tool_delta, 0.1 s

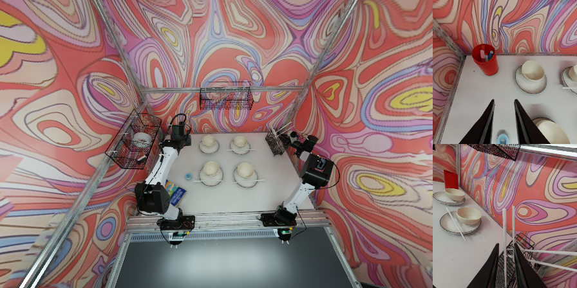R 486 675 642, -64 7 76, 69 -37 62, 23. L -210 618 566, -3 64 77, 100 0 4, 30. Camera 882, 0 76 64, 100 0 0

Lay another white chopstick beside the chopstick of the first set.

R510502499503504495501 L500500500500500500501
